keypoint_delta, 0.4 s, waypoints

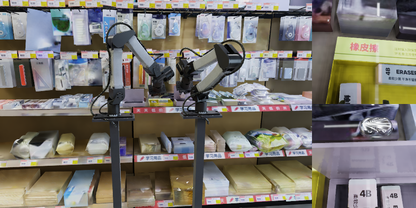R 165 256 1457, -7 68 73, 100 2 8, 23. L 2 270 1440, -6 65 75, 98 -9 15, 35. Camera 329, 0 22 98, 100 0 0

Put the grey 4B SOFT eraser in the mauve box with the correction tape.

R501504499499498500490499501 L497507498495504499486499496
